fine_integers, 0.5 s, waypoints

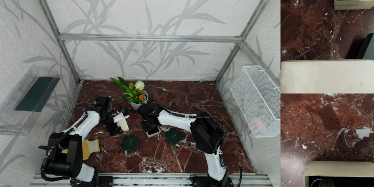R 315 16 32, 27 10 -96, 39 -92 2, 2. L 289 190 96, 18 -48 -86, -93 -37 1, 87. Camera -114 75 885, 63 -1 -77, 0 -100 1
31494,1595,3188,-30073,-6082,-4415,247,28940,18987,9599,22850,-15495,6313,8746

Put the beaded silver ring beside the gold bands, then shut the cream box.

31535,1579,6996,-29983,-6071,-4641,0,28934,18981,9608,22877,-15476,6312,8530
